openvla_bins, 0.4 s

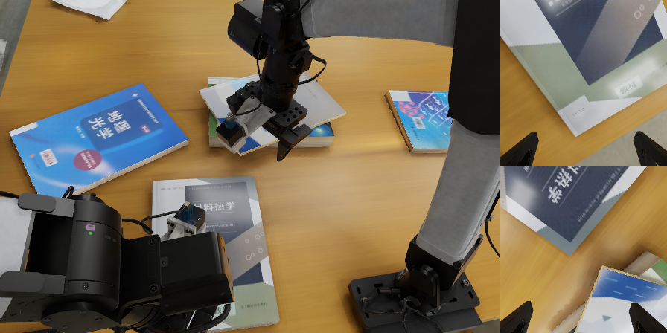R 21 -49 634, -18 64 75, -72 -61 34, 95. L -108 181 462, 4 42 91, 92 34 -20, 95. Camera 567, 9 -60 -80

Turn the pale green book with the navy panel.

118 139 123 128 103 104 255 125 146 125 128 131 133 255
